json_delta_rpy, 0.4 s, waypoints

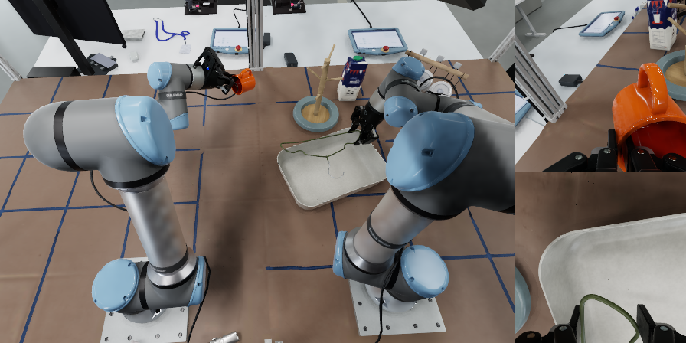R 486 -338 124, 1 21 -98, -99 -17 -5, 53. L 695 91 234, 55 -64 -54, -83 -48 -28, 10. Camera -121 24 940, 51 0 -86, -4 -100 -2

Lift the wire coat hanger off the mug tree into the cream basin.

{"right": {"position": {"x": -1.5, "y": -6.4, "z": -6.9}, "rotation": {"roll": 0.7, "pitch": -0.7, "yaw": 2.4}, "grip": 0.15}, "left": {"position": {"x": 0.0, "y": -0.1, "z": -0.2}, "grip": 0.00}}
